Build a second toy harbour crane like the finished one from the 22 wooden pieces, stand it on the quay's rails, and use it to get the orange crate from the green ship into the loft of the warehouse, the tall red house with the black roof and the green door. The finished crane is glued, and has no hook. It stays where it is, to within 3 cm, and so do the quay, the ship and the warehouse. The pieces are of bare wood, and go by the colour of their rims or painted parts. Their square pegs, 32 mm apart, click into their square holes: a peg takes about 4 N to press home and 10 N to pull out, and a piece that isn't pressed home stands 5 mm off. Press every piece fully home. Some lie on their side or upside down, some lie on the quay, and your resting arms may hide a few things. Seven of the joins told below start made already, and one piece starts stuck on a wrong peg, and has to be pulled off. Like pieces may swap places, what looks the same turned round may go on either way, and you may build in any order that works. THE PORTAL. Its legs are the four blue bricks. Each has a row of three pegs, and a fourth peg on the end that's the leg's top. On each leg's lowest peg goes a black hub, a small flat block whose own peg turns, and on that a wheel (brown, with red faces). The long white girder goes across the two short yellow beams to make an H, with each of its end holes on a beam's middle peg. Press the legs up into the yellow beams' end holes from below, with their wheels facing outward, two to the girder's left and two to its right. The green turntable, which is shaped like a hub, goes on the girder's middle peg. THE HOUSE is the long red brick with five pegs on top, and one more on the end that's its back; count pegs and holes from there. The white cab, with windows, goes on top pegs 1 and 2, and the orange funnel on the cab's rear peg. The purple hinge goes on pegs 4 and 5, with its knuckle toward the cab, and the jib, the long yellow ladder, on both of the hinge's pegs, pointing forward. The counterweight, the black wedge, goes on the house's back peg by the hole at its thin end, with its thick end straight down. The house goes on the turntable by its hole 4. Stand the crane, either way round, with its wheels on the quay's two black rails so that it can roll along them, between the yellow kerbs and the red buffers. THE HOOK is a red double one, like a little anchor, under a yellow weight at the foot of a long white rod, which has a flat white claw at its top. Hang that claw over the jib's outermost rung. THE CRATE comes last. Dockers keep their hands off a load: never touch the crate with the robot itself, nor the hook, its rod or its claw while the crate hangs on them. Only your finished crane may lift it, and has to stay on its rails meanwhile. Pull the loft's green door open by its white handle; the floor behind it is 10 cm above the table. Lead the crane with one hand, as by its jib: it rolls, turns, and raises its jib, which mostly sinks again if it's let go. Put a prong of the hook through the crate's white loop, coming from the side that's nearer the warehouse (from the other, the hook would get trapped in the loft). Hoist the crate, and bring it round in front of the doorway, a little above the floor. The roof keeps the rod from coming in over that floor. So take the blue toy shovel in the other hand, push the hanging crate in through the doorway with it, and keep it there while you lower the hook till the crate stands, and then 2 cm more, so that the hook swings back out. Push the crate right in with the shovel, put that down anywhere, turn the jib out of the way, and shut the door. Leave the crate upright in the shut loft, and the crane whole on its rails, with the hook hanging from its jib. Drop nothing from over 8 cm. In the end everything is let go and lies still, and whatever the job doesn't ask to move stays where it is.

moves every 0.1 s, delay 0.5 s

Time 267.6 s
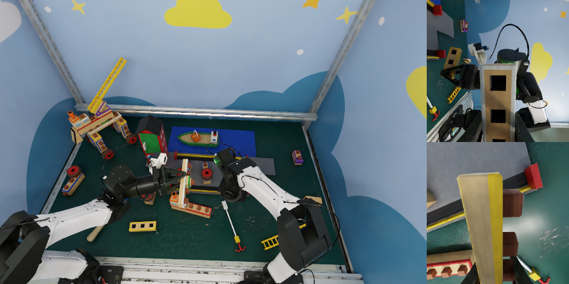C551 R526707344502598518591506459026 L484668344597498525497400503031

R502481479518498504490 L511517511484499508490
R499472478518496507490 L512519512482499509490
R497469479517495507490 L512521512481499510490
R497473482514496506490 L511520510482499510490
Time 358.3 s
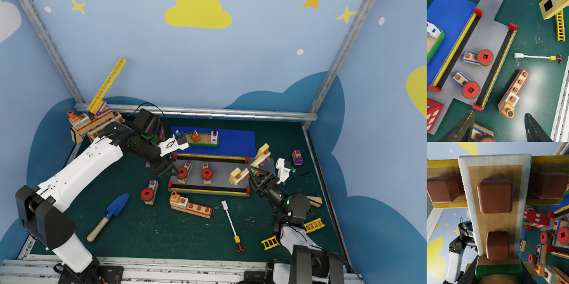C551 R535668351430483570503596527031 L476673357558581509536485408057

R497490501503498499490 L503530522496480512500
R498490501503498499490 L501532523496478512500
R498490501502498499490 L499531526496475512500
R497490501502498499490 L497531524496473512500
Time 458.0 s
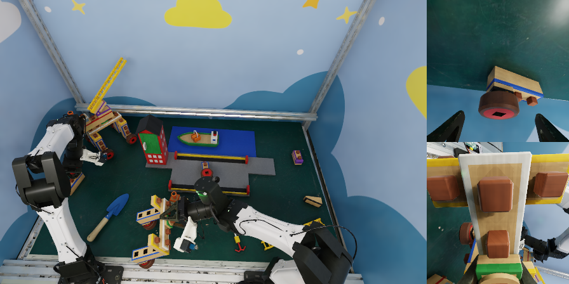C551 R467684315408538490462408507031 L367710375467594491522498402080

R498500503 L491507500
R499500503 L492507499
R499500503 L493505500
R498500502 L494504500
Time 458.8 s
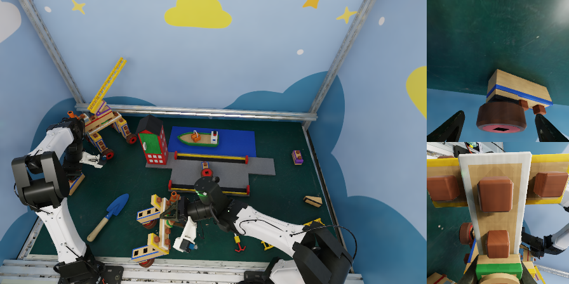C551 R467684316408538491461408507031 L364714375466594493522500402080

R499499502 L495502498
R499499503 L495502498
R499499503 L495502499
R499499503 L495502499
R499500503 L495502499
R499499502 L497502499
R499499502 L497502499
R499499502 L497501499
R499499502 L497501499
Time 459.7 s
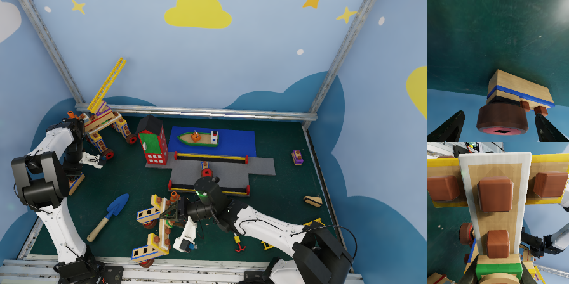C551 R467684316408538491461408507031 L364715375466594493522500402080

R499499502 L497501499
R499499502 L497501499
L497501499
L497500499
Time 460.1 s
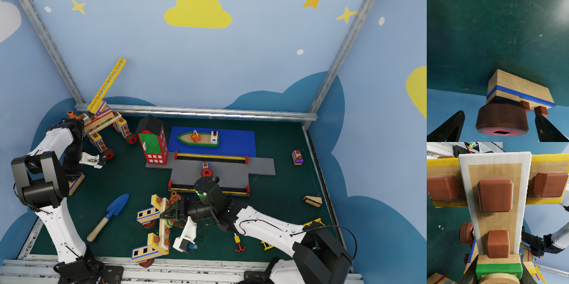C551 R467684316408538491461408508031 L364715375466594493522500402080

L497500500
hold
hold
L500499501500500500460
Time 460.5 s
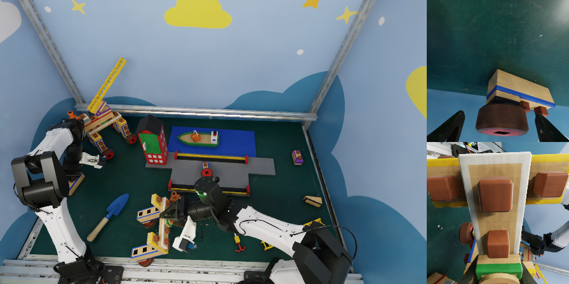C551 R467684316408538492462408509031 L364715375466594493522500402080

L500499501500500500460
L500500501500500500460
L500500501501500500460
L500499501501500500460
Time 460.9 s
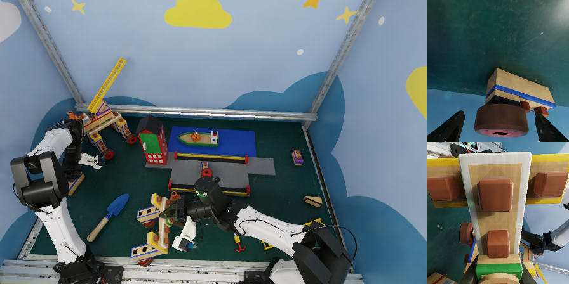C551 R467684316408537492462408509031 L363715375466594493522500403080

L500499501501500500460
hold
hold
hold
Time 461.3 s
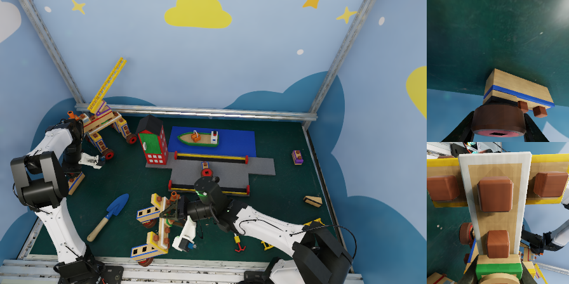C551 R467684316408537492462408509031 L363715375466594492522500403051

hold
L510499501
L520499502
L529499500
L537499498
L543500494
L546500491501499496490
L544500486501499495490
L542500483501498495490
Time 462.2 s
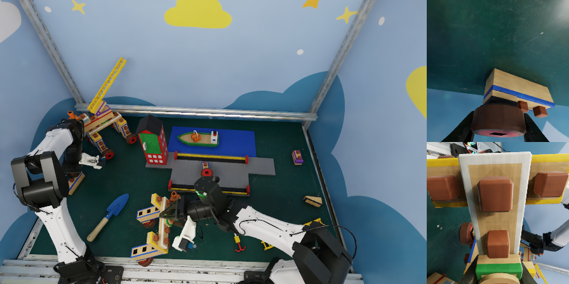C551 R467684316408537492462408509031 L363715375464593492522501403051

L538500479501498495490
L534499475501498495490
L529499470500498495490
L524499466500497495490
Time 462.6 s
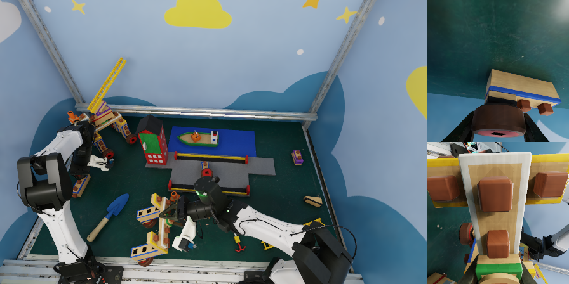C551 R467684316408537492462408509031 L372715372461592492521501402051

L517499475500497496490
L514499477500498496490
L512499480500498497490
L512498478500498497490
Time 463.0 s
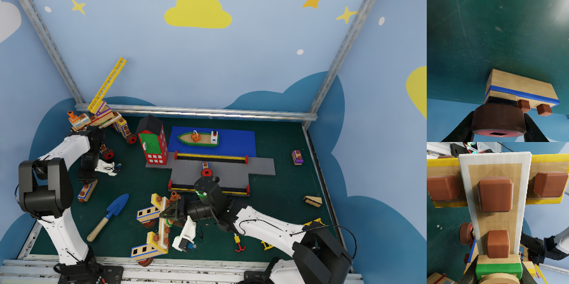C551 R467684316408537492462408509031 L380715368461592494521502402051

L511498481499499497490
L510498484499499498490
L509498486
L508498485
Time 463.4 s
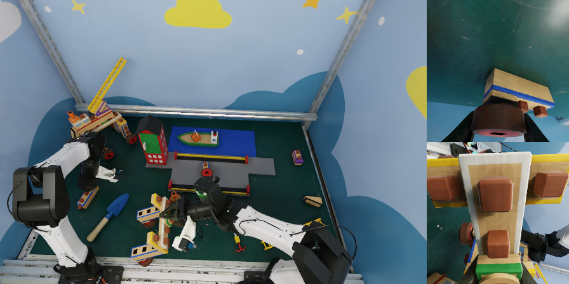C551 R467684316408537492462408509031 L383715359463593494522502402051

L508498484
L507498484
L507498485
L507498487
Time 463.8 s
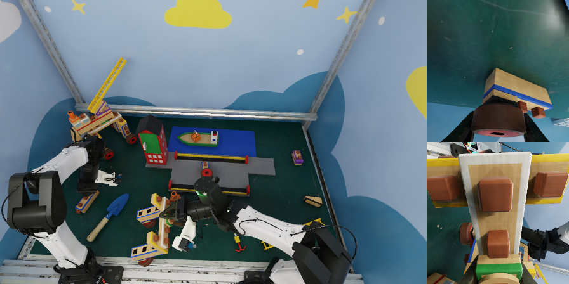C551 R467684316408537492462408509031 L384715355464593494522502402051

L507498490
L506498493
L506498494
L506498494
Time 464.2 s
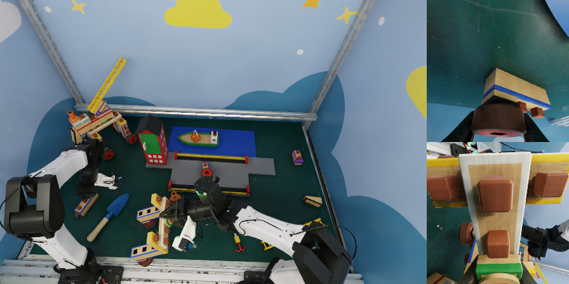C551 R467684316408537492462408509031 L385715352464593494522502402051

L506498494
L506498494
L506498494
L506498495
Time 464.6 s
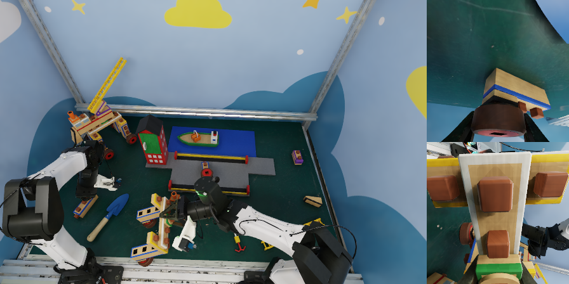C551 R467684316408537492462408509031 L385715350464593494522502402051

L505498496
L503498497
L501498499
L501498499
L500498500
L500498500
L500498500
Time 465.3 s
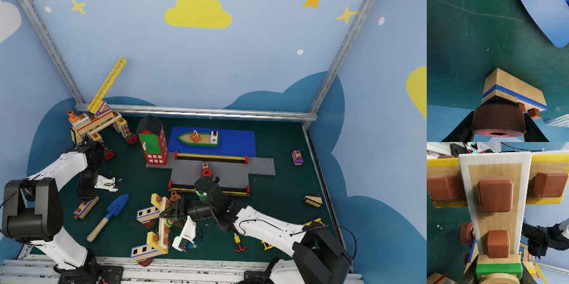C551 R467684316408537492462408509031 L386715349465593493522501403051

L500498500
L500498500
L500498500
L500498500
L500498501
L499498502
L499498502
L499498503
L499498502501505500490
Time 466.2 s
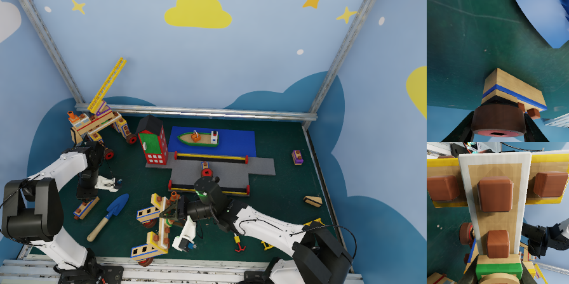C551 R467684316408537492462408509031 L386715349466594492523500403051

L499498503501510500490
L499498503501516500490
L498498506502521501490
L498498508502524501490
L497498510502525501490
L497498511502526501490
L497498511502526501490
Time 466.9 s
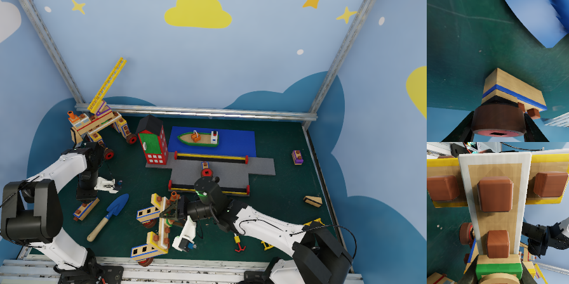C551 R467684316408537492462408509031 L387715347466594492520499402051

L497498511503526501490
L497498512503526501490
L497498513503524501490
L496498513503522501490
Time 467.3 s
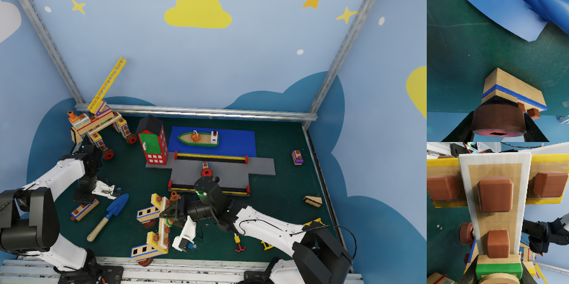C551 R467684316408537492462408509031 L387715346466594499500499400051

L496498513503516501490
L496498512503511501490
L495498511503507501490
L495498510503505501490
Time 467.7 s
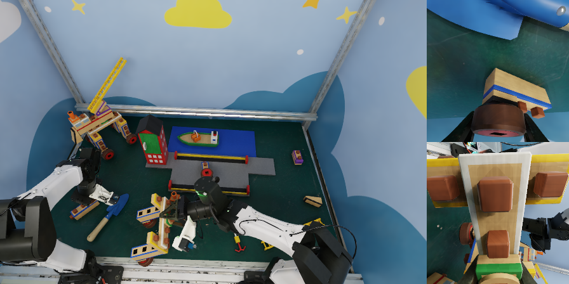C551 R467684316408537492462408509031 L388715346467594507477499403051

L495498508503503501490
L497499505
L498499503
L498500501
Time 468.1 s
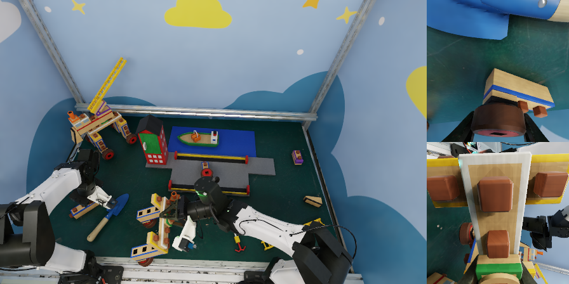C551 R467684316408537492462408509031 L388715346468594510465498406051

hold
hold
hold
hold
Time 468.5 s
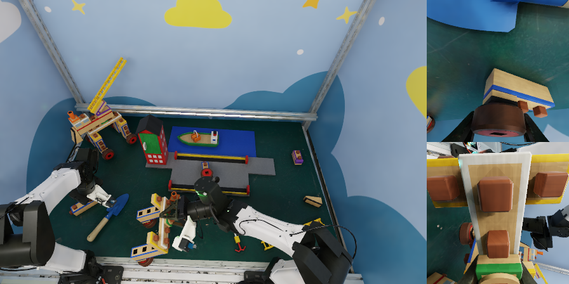C551 R467684316408537492462408509031 L387715348468594514462501408051

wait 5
L499500500500500501527
L499500500500500501527
L499500500500500500524
hold
hold
hold
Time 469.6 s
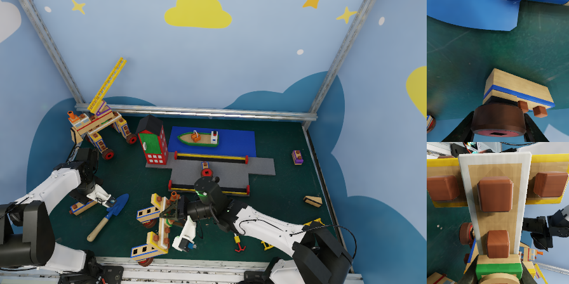C551 R467684316408537492462408509031 L387715348468594514462501408052

L503493498
L506485497
L509477497
L510470498
L509474499503494500500
L508482498503488499500
L506489497504481499484
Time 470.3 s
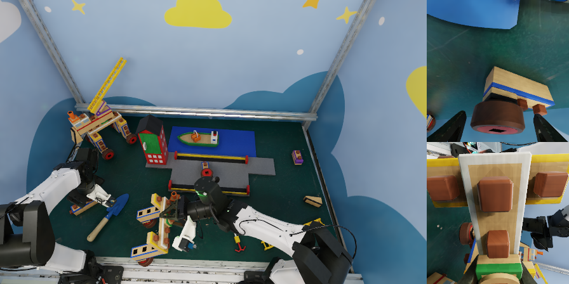C551 R467684316408537492462408509031 L387714348468594514462501408077

L505490498506477498484
L505489499507474498491
L505489500508472498500
L505490500508471498500
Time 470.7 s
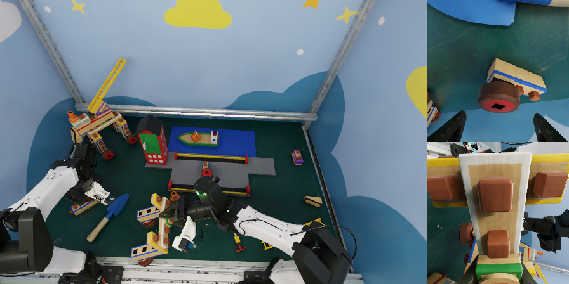C551 R467684316408537492462408509031 L388708348468593515463502407077

L505492500508470498500
L504493499508470498500
L504493499508470499500
L504492500508470499500
